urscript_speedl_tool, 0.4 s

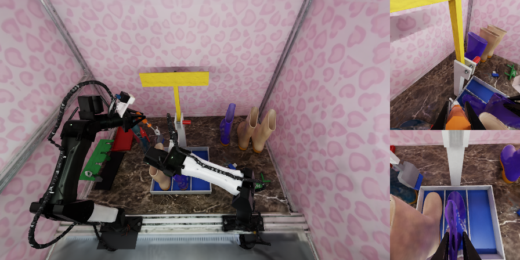R -98 630 359, 0 72 70, 100 1 -1, 18. L -244 469 462, 73 39 56, 61 -2 -79, 20. Camera 889, -2 78 63, 100 2 0

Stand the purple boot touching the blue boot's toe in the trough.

speedl(in_tool([0.002, -0.003, -0.004, 0.03, 0.02, 0.02]), a=5) # right
rq_move(96) # right
speedl(in_tool([0.000, 0.000, 0.000, 0.00, 0.00, 0.00]), a=5) # left
rq_move(255) # left
